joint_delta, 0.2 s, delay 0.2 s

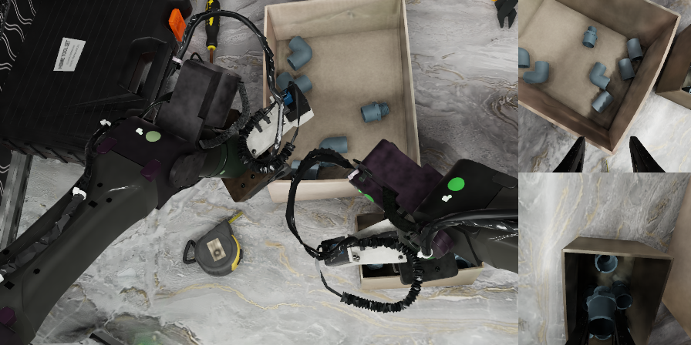R joints 51 90 63 -55 -1 -51, 188 -69 97, 7 13 -99, 97 20 10, 23. L joints -26 84 60 -38 17 27, 296 103 145, 29 -46 -84, -85 -53 0, 45. Camera -1 -5 868, 35 16 -92, 6 -99 -15

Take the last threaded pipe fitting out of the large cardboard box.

R500505500506507500489 L464783821443545551499
